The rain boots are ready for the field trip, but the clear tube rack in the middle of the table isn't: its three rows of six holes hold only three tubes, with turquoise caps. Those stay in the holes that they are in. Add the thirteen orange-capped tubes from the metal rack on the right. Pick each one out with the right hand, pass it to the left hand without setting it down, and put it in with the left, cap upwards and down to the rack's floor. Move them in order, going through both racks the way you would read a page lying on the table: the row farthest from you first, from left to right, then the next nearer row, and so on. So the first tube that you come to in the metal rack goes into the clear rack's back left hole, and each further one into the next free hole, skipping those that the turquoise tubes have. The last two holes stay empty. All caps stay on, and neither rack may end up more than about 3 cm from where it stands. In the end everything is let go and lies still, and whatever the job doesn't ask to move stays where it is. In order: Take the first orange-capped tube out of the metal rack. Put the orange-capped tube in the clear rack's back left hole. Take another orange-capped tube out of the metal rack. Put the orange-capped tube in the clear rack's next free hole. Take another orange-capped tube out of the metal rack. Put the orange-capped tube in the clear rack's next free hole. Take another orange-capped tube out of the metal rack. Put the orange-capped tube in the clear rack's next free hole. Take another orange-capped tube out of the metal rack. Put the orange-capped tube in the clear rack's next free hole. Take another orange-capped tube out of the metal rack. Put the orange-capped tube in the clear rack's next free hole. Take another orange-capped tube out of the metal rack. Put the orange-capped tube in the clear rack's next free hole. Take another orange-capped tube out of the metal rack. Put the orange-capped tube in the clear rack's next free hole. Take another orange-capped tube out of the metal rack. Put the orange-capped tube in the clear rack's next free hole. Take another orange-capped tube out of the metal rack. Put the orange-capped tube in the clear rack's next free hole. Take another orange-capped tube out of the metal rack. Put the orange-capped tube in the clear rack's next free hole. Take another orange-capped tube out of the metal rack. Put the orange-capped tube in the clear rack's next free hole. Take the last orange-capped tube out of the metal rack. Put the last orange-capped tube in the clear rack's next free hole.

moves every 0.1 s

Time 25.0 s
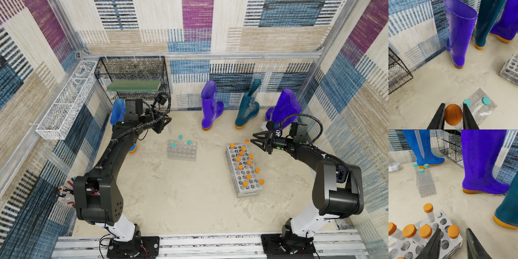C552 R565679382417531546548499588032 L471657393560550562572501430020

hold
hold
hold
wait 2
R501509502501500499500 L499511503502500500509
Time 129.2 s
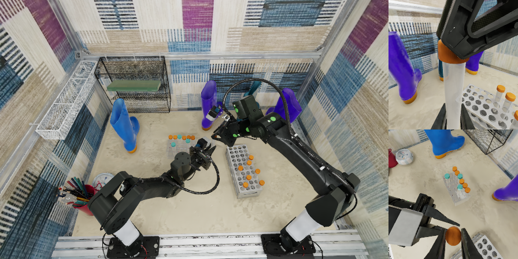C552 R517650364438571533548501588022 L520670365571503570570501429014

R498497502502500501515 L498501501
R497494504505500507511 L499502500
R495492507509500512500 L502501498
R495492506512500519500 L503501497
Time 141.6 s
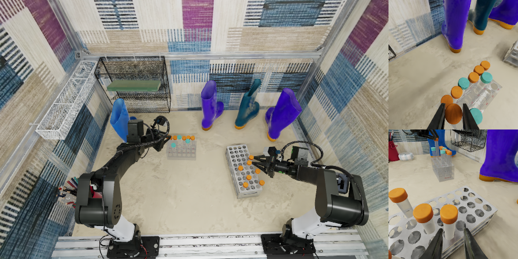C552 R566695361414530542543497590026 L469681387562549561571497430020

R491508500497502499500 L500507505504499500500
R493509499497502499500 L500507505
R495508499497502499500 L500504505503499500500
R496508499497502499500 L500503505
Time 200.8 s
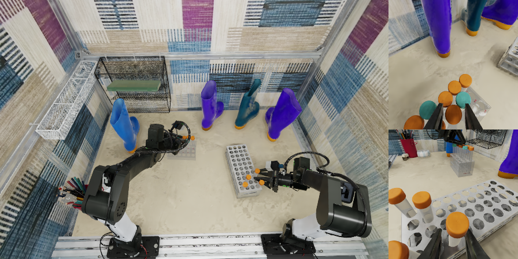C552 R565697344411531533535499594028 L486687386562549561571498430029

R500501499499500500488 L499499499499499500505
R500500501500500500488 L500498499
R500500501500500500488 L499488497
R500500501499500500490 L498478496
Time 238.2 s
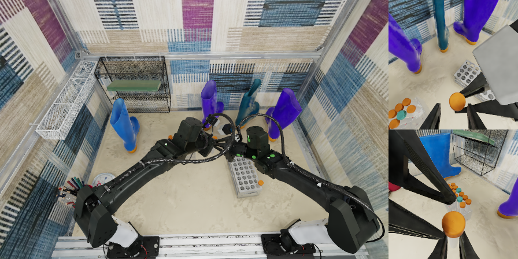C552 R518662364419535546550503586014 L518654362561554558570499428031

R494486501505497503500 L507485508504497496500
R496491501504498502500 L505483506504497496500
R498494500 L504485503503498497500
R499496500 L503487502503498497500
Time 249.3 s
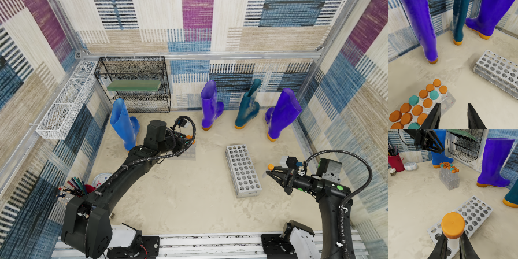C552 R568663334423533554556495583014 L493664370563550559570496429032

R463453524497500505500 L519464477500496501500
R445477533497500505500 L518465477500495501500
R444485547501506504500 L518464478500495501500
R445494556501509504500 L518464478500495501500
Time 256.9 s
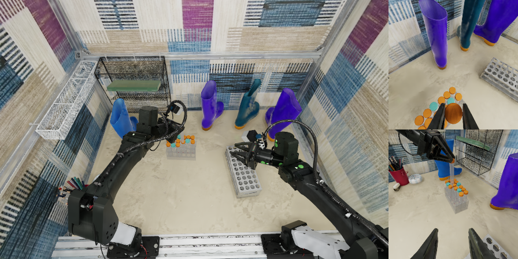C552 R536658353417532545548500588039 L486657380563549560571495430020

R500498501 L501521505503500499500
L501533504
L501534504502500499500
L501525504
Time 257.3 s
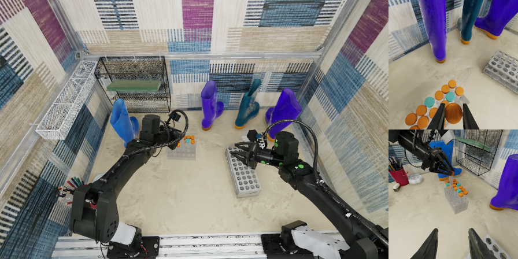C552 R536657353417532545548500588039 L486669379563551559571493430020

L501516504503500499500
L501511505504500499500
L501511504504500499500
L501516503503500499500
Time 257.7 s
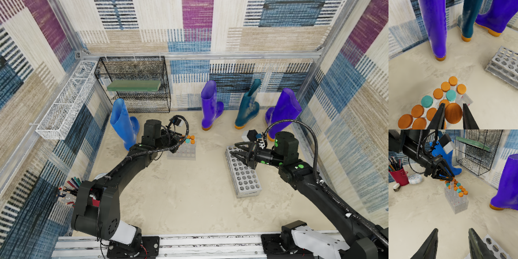C552 R536657353417532545548500588039 L486676380563550560571494430020

L501518502
L501517503
L501513503
L501510502
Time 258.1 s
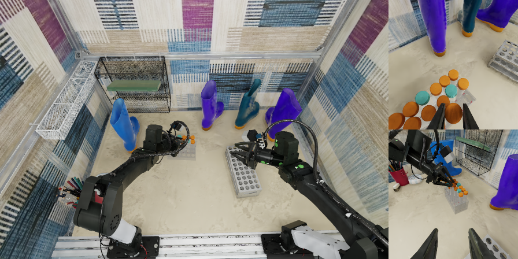C552 R536657353417532545548500588039 L486683380563550560571494430020

L501507502
L501505501
L501505501501500500500
L500506501
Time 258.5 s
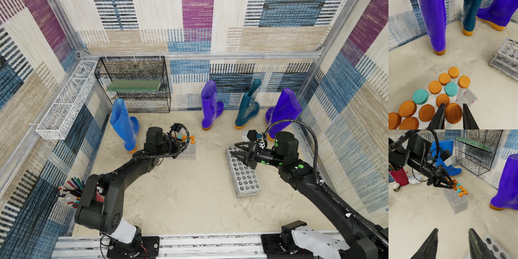C552 R536657353417532545548500588039 L486685380563549560571495430020

L500508500499500500500
L500508499
L500505499
hold
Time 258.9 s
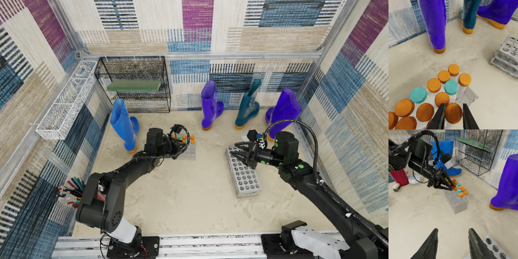C552 R536657353417532545548500588039 L486687380563550560571494430020

hold
hold
L500501500500500500514
L500500500500500500511
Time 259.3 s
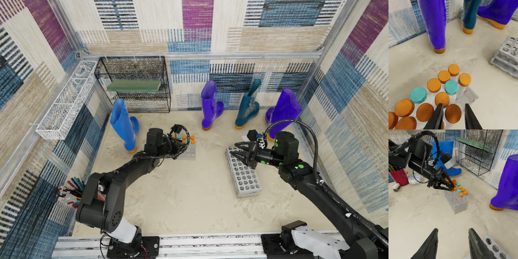C552 R536657353417532545548500588039 L486687380563549560571494430028

L500498500500500500506
L500497500
L499483498
L497469497
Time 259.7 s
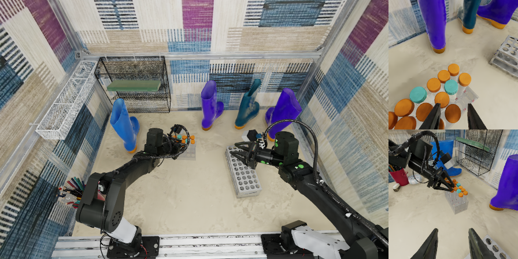C552 R536657353417532545548500588039 L486687379563550559571494430032

L488451490
L479435484
L468435475
L464445467
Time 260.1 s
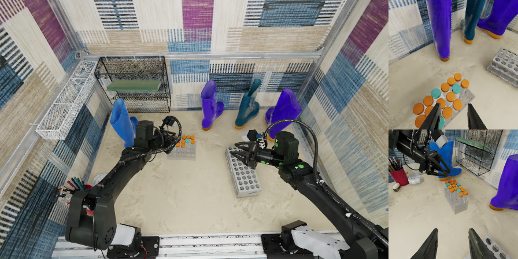C552 R536657353417532545548500588039 L479668377562546563573496431032

L468462466496502502500
L474473467494503502500
L484482473494503501500
L490487478495503501500
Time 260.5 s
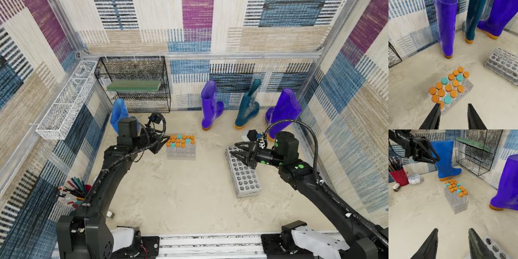C552 R536657353417532545548500588039 L470660371561549562573495432032

L496491483497503500500
L499491488
L500490491
L500489493
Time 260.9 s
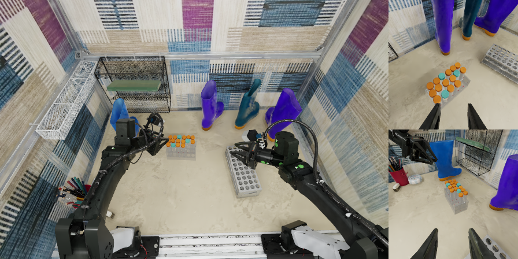C552 R536657353417532545548500588039 L469660368563550560572493430032

L500488494
L500488495
L500489496
L500493498
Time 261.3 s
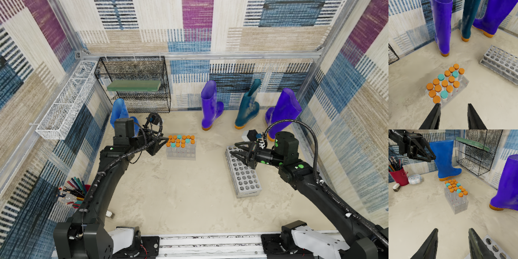C552 R536657353417532545548500588039 L469658367563549560571494430032

L500498499
hold
hold
hold
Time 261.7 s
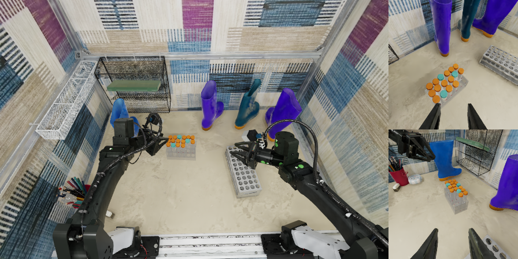C552 R536657353417532545548500588039 L469657367563550560571494430032

hold
hold
hold
hold
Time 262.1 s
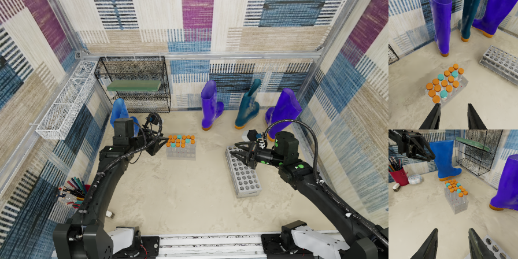C552 R536657353417532545548500588039 L469657367563550560571494430032

hold
hold
hold
hold
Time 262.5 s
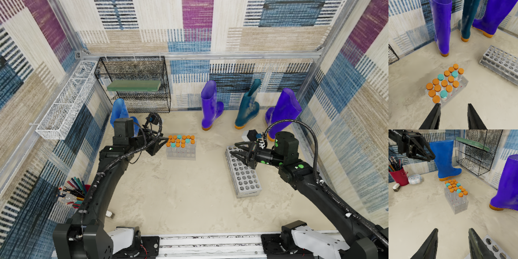C552 R536657353417532545548500588039 L469657367563550560571494430032

hold
hold
hold
hold
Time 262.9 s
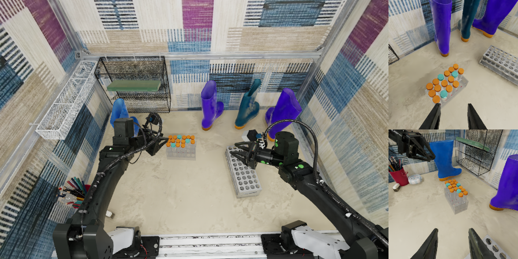C552 R536657353417532545548500588039 L469657367563550560571494430032

done
